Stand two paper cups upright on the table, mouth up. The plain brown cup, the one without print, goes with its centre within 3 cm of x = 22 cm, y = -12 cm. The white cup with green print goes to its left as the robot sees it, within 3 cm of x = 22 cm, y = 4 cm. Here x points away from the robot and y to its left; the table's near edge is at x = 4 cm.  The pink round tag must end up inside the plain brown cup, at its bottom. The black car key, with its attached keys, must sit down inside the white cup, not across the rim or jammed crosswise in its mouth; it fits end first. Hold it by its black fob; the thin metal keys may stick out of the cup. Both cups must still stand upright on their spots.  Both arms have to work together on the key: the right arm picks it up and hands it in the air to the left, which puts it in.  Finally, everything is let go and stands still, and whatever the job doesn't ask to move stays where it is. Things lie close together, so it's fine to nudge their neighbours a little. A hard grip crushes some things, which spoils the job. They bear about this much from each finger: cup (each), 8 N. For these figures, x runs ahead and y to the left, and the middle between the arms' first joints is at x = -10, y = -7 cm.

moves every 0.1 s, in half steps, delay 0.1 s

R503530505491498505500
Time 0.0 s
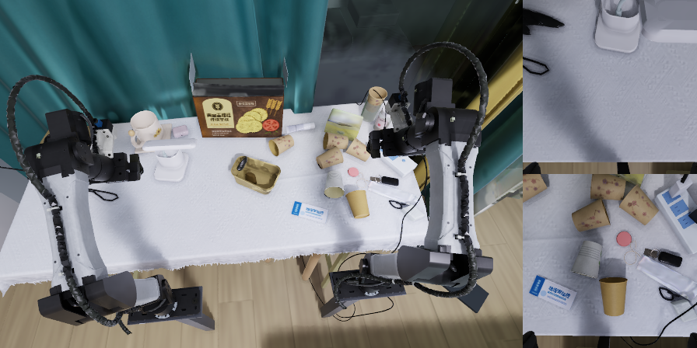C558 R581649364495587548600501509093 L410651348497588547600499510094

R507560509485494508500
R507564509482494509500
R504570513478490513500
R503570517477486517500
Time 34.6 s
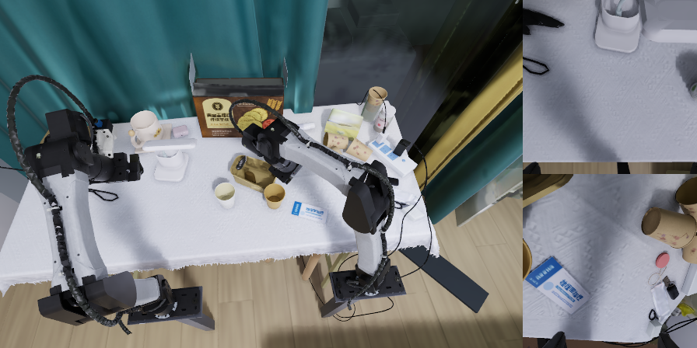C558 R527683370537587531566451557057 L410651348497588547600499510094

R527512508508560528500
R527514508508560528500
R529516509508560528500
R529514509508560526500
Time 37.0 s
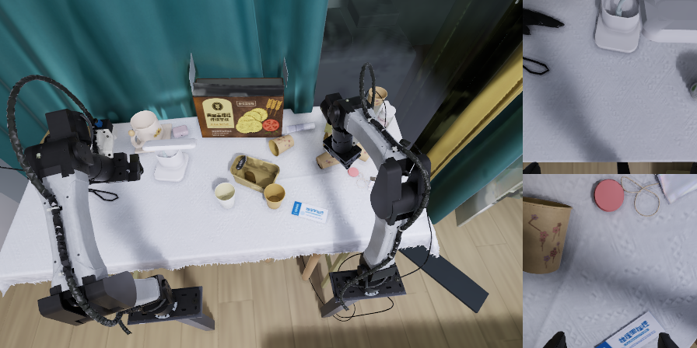C558 R565691382518598506550497413057 L410651348497588547600499510094

R521538522500552514500
R515540519496546514500
R511536518496538512500
R508532515496534512500
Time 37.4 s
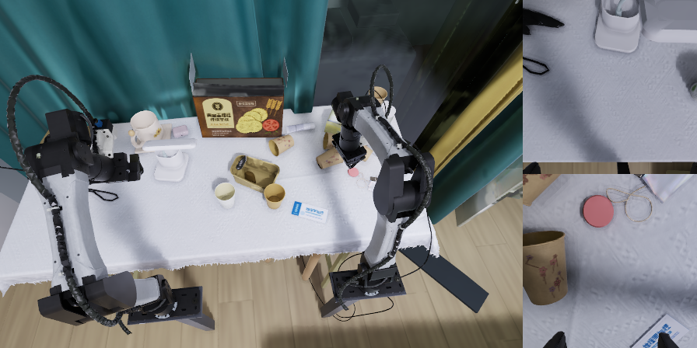C558 R569693384515599504530500405057 L410651348497588547600499510094

R507530517496530510500
R507528517498528510500
R507528517498526510500
R505524517498524510500
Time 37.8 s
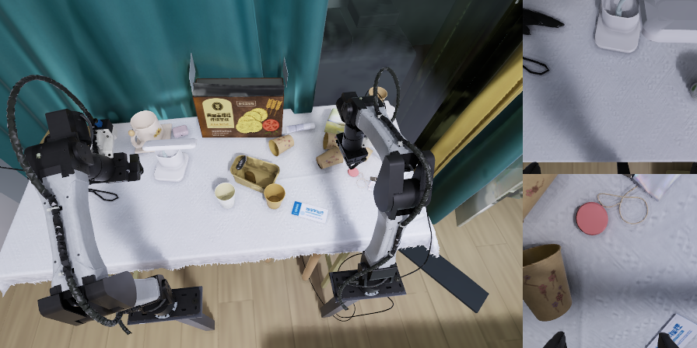C558 R571695385513599504520501402057 L410651348497588547600499510094

R502524514497518508500
R498522512495512507500
R496522512495510505500
R496518512497508506500
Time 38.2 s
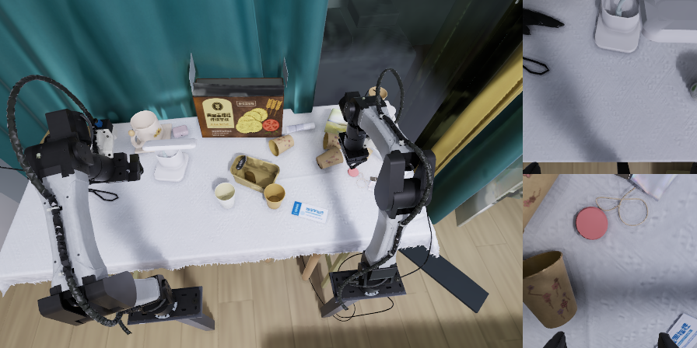C558 R572696386512599503515501401057 L410651348497588547600499510094

R496516512497508506500
R496516512497508506500
R496514510497506504500
R497508506
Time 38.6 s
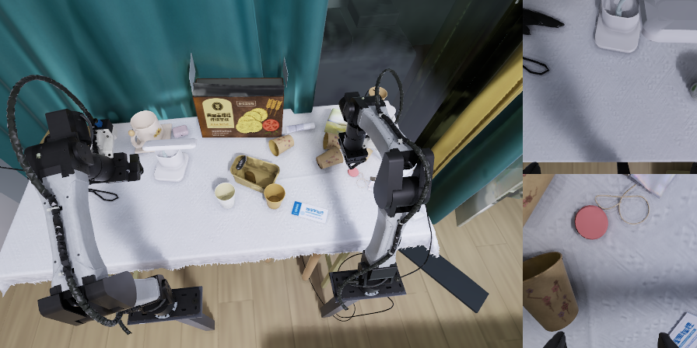C558 R572698387510599501512500401057 L410651348497588547600499510094

hold
hold
hold
hold
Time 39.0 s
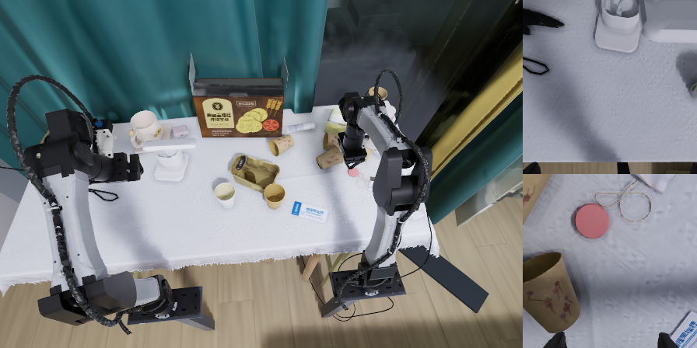C558 R572698387509600502511500401057 L410651348497588547600499510094

R515508506500516502500
R528516515501532506500
R539526522501544508500
R540530527500550510500
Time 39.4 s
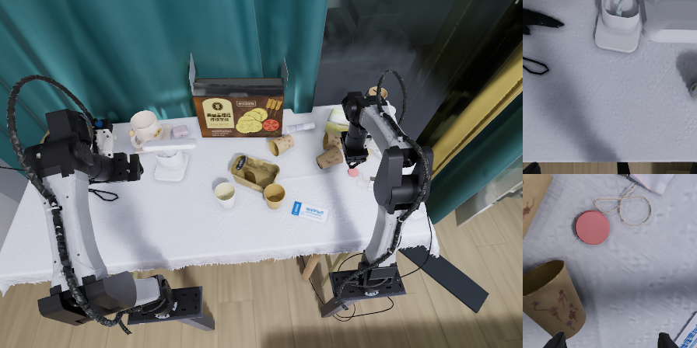C558 R574699389508600501502501400057 L410651348497588547600499510094

R534532528502550510500
R528528527503546509500
R523524522503538509500
R515522519501528506500
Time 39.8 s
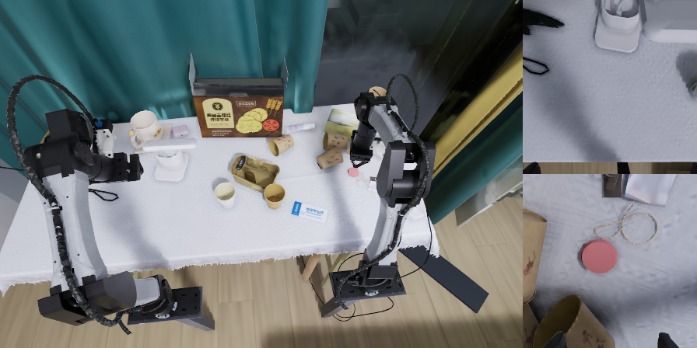C558 R582704393503600500475501403057 L410651348497588547600499510094

R510520514501522504500
R507520509499518504500
R507518509499514504500
R509518507500512502500
